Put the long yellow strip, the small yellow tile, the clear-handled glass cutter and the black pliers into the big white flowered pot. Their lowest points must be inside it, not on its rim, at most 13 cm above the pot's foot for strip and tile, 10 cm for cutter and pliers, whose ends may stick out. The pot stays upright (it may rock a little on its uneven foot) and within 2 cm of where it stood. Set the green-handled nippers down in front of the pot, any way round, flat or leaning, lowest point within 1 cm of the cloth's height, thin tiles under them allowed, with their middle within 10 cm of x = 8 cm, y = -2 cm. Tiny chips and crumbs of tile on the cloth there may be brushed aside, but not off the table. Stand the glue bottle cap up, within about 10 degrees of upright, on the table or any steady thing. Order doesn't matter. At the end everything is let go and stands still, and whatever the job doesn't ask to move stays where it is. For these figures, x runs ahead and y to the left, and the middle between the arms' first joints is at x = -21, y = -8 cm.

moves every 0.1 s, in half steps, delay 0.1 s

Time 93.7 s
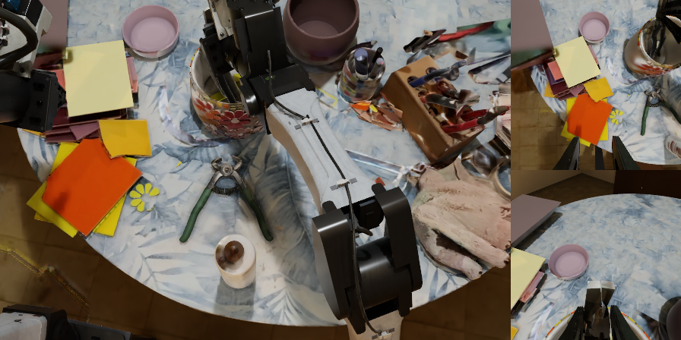C571 R484676376457551575587500550027 L433646329512587548598498478032

R496478488503496504490
R496478488
R496478488
R496478488
R496478488
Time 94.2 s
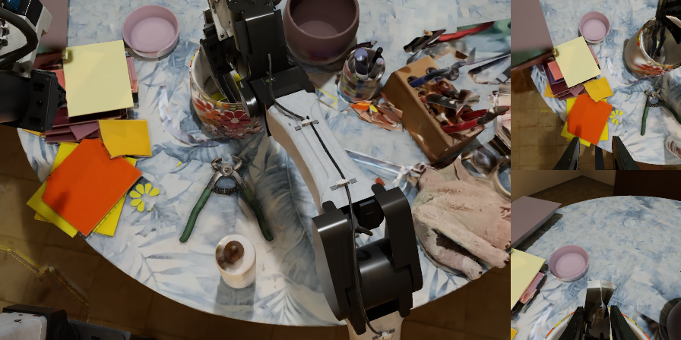C571 R484676376457550575587500550027 L433646329512587548598498478032

R496478490
R497476492
R497478494
R497476496
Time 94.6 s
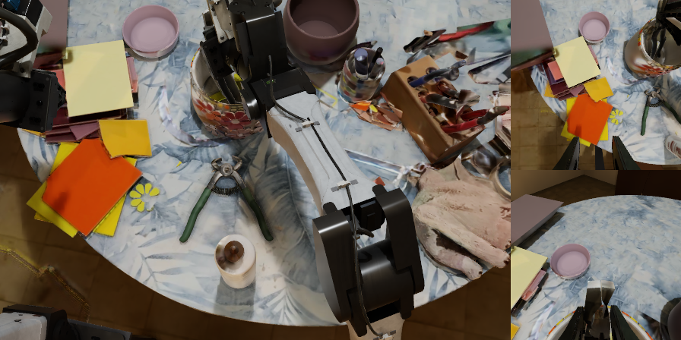C571 R484676375456551574586500551027 L433646329512587548598498478032

R500476498
R500476500
R500478502
R501478504
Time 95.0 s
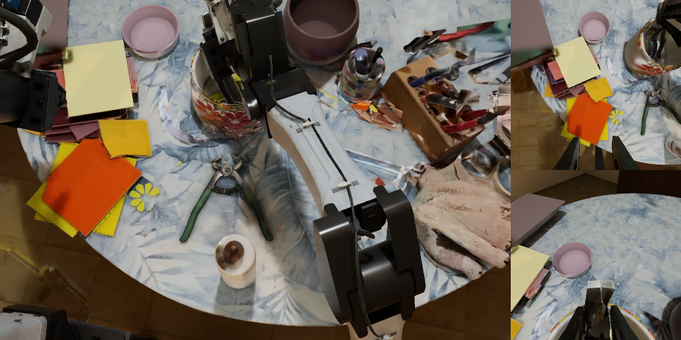C571 R484676374455551573586501552027 L433646329512587548598498478032

R500478502
R500480502
R501482504
R501488504
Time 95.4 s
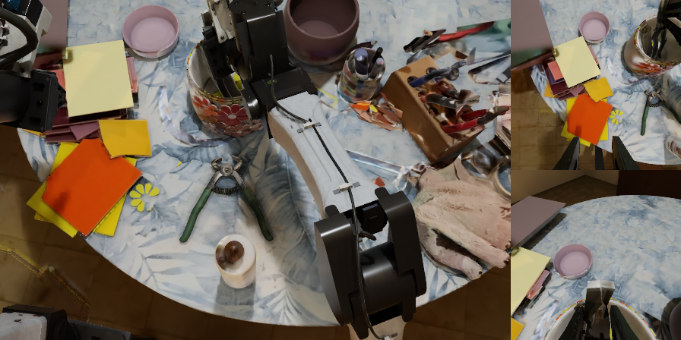C571 R484675374455550574586501551027 L433646329512587548598498478032

R501494504
R501496504
R501496504
R499496504
R499496504
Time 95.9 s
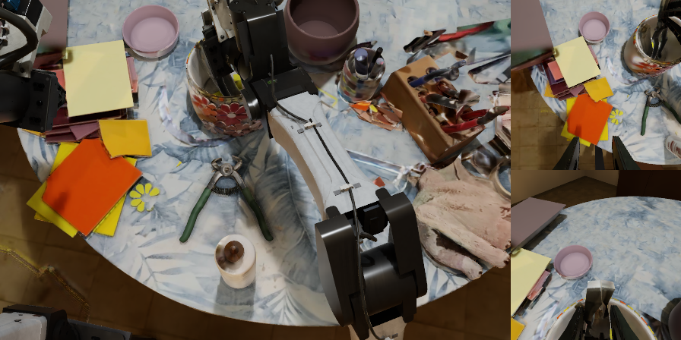C571 R484674374455550574586501551027 L433646329512587548598498478032

R501496504
R501496504
R500496502
R498496502502500500522
R500496502502500500522
R500498502502500498518
R502508498
R506510489
